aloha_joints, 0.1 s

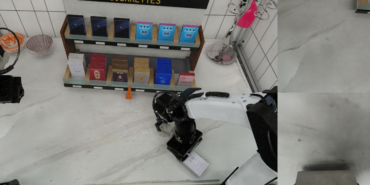R joints 37 92 48 -61 3 -7, 152 -200 27, -19 -19 -96, 69 -72 1, 49. L joints 8 64 65 -61 5 7, 269 327 219, 49 0 -87, -1 -100 0, 71. Camera -120 3 742, 59 -7 -80, -5 -100 5
[0.145, 1.109, 1.127, -1.064, 0.082, 0.123, 0.77, 0.643, 1.601, 0.832, -1.061, 0.047, -0.114, 0.53]

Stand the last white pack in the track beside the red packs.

[0.145, 1.109, 1.127, -1.064, 0.082, 0.123, 0.79, 0.682, 1.515, 0.939, -1.055, 0.018, 0.039, 0.41]
